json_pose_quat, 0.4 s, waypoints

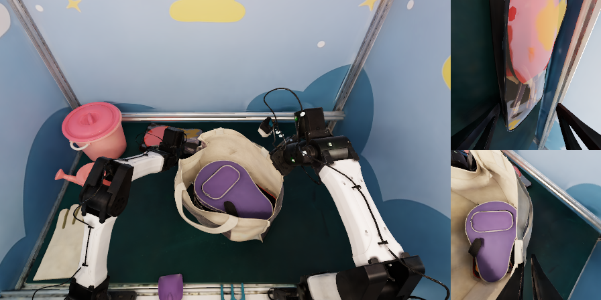R 335 -205 292, 53 36 -77, 67 -73 12, 12. L 576 128 55, 78 -3 -63, 63 0 78, 89. Camera -120 -51 879, 63 -2 -77, -2 -100 1
{"right": {"position": [0.335, -0.205, 0.292], "rotation": [0.071, -0.869, -0.358, -0.335], "gripper": 0.012}, "left": {"position": [0.576, 0.128, 0.055], "rotation": [0.315, 0.643, 0.632, 0.296], "gripper": 0.089}}

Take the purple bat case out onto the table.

{"right": {"position": [0.342, -0.199, 0.292], "rotation": [0.085, -0.872, -0.339, -0.344], "gripper": 0.007}, "left": {"position": [0.481, 0.101, 0.226], "rotation": [0.359, 0.740, 0.527, 0.211], "gripper": 0.090}}
